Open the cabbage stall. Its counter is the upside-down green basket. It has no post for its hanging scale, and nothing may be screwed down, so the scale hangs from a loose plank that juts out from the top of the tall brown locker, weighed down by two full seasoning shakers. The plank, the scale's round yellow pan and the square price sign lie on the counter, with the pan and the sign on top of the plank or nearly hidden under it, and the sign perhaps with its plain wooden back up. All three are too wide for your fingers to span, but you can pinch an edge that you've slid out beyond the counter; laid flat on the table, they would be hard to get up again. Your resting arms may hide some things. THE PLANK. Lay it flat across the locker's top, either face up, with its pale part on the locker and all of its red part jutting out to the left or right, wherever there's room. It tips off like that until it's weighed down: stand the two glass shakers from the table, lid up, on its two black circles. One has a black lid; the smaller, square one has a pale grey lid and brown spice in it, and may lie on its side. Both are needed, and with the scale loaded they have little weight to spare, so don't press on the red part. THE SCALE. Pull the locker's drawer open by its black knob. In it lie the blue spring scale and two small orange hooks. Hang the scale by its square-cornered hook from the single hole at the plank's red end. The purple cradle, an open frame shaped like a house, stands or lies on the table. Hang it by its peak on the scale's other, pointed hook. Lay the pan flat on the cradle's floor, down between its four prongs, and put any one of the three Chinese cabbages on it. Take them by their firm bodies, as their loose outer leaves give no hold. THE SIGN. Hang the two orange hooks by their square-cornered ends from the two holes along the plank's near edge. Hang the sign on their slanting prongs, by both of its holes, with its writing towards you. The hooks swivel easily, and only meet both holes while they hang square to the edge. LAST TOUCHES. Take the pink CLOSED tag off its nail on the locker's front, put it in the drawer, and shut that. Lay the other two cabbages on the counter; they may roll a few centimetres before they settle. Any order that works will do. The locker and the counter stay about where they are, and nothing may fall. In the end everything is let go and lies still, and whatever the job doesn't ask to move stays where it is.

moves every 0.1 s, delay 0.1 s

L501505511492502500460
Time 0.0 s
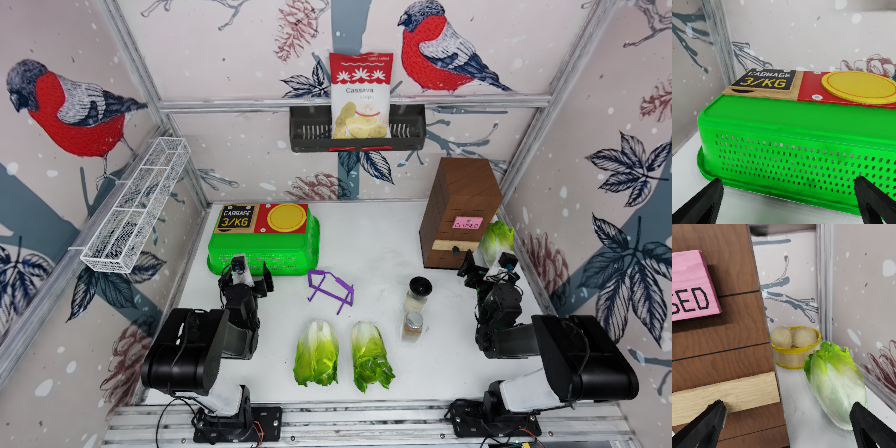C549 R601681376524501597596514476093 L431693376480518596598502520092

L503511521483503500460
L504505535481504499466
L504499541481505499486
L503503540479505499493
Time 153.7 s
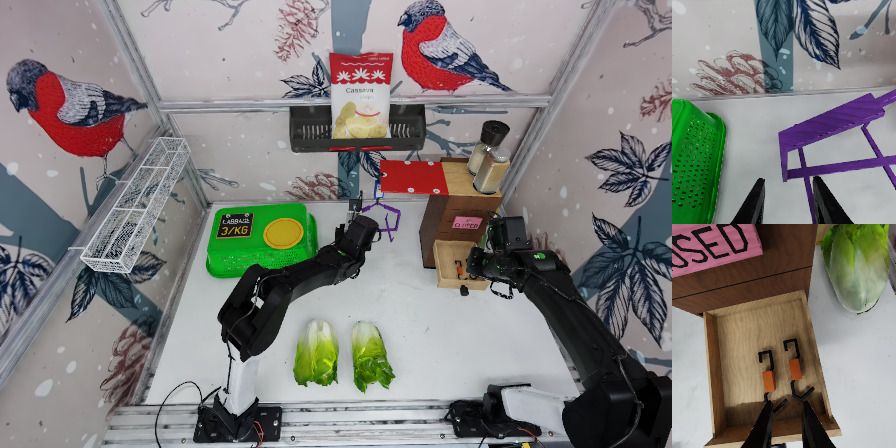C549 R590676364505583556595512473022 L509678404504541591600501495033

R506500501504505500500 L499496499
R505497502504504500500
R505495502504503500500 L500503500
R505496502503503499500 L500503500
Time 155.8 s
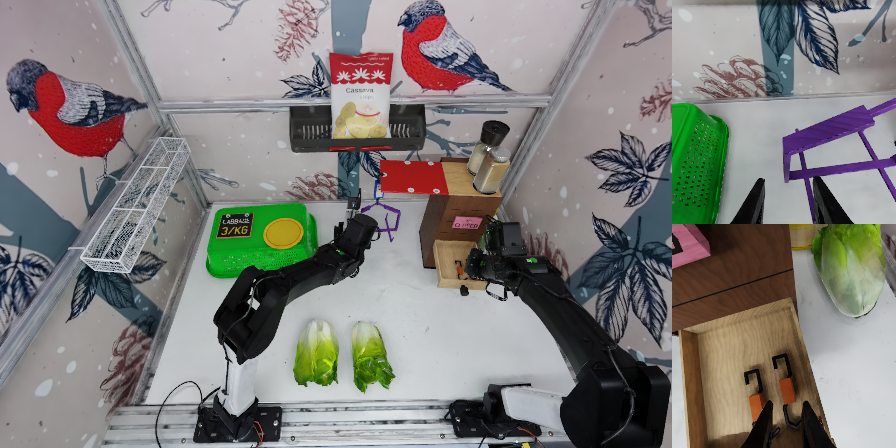C549 R592681369508580559594514468022 L508677404504541591600501496033

R498513512
R499516511
R498513508
R498512507499497501500
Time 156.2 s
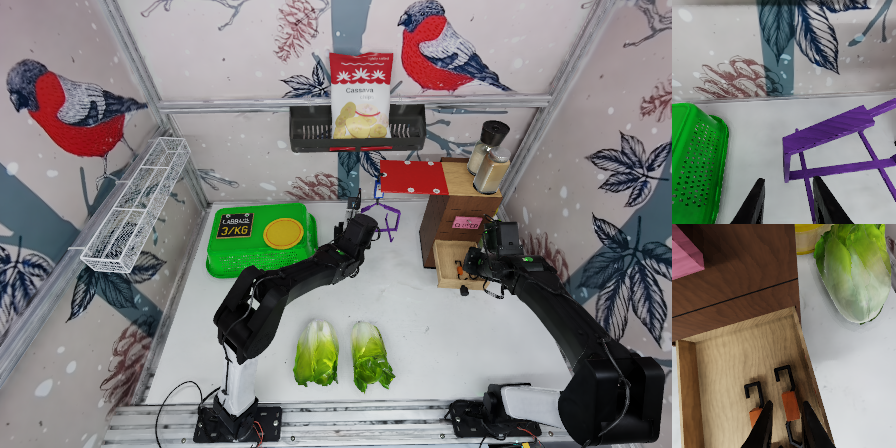C549 R592683371509580560593514467022 L508677404504541591600501496033

R498512506498497501500
R498513505498497501500
R498515503497497501500
R497515502497497501500
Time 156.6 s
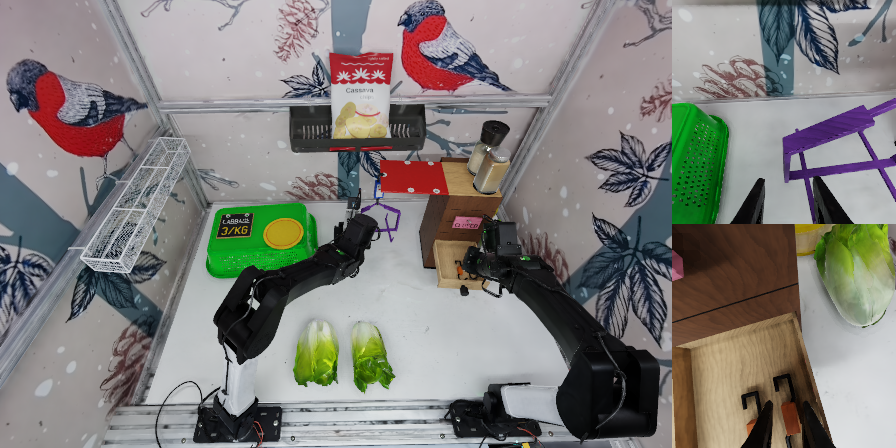C549 R592685373509580560593514468022 L508677404504541591600501496033

R497515501497497501500
R497512501497497501500
R497510501497497501500
R497508501498497501500
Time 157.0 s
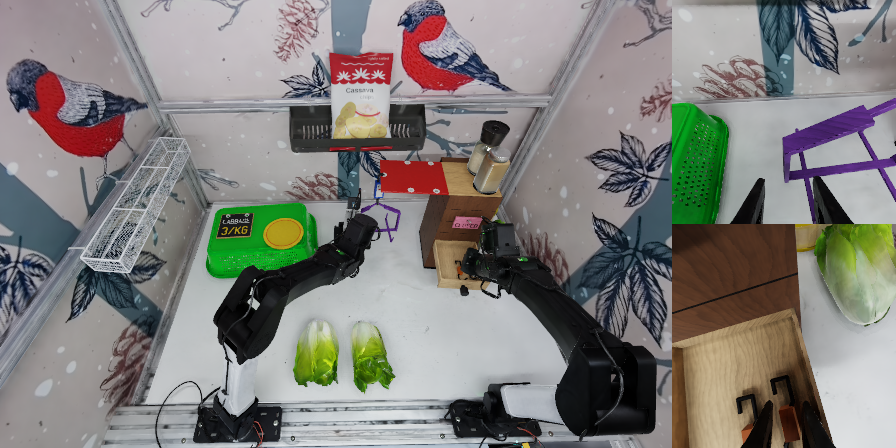C549 R592687373509580559594514467022 L508677404504541591600501496033

R497507501498497501500
R497507500498497501500
R497508500498497501500
R497507500498498501500
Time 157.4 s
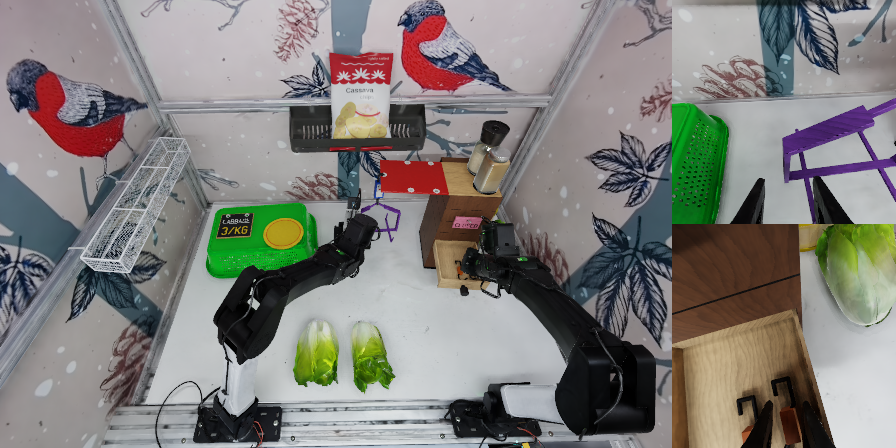C549 R592687373508580559594514468022 L508677404504541591600500496033

R498505500
R499502500
hold
hold
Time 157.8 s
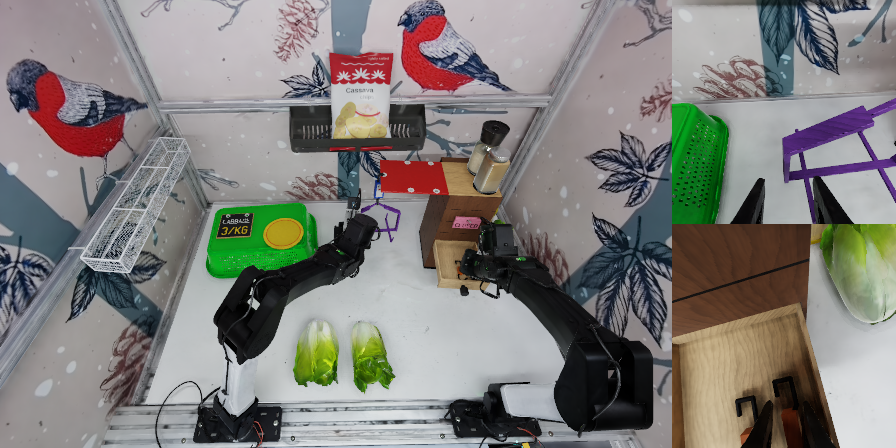C549 R592688373506581558594514469022 L508677404504541591600500496033

hold
R500500500500500499479 L500501500500501500484
R500500500500500499479 L500501500500501500484
R500501499499500500490 L501501500500500500491
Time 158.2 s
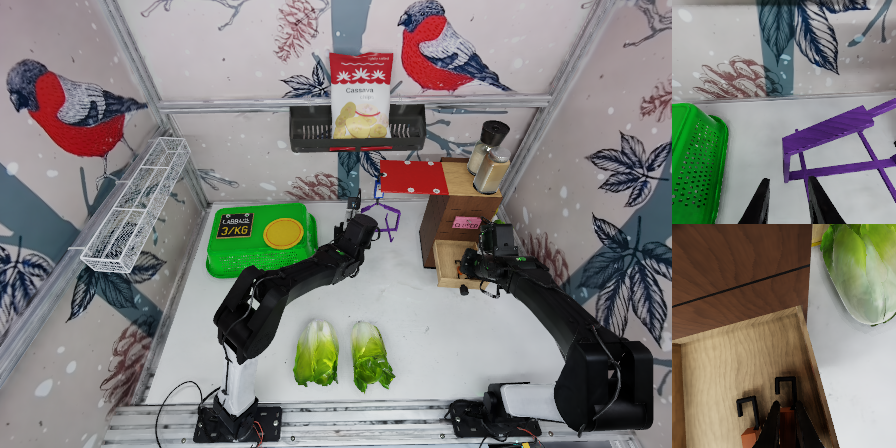C549 R592688374507580559594515470011 L508677404504541591600500495018

R500502498499500500491
R500502498499500500491
R500501498 L500498501
R500501495498500500491
R500501492496500500491
R499492485495500499491
R498483479494500499491
R498472471495499498491
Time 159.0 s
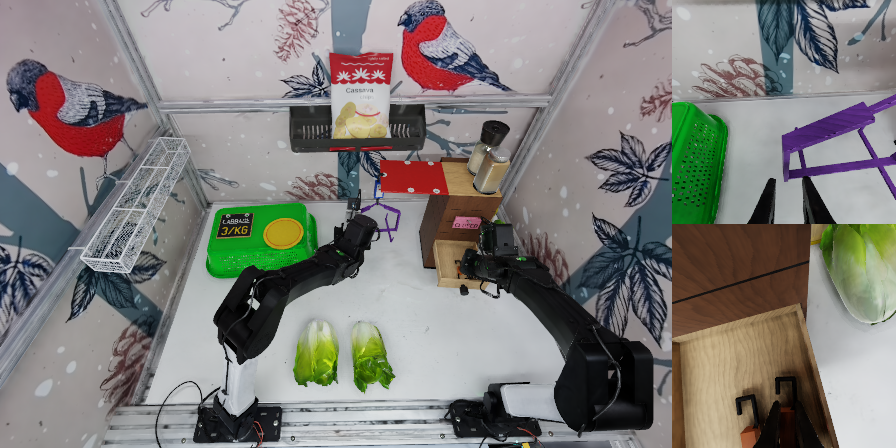C549 R592688371507583556594513469011 L508677403504541591600500495018

R499462469498498496491
R497457471501493491491
R495462468500489487491
R492474469497485483491
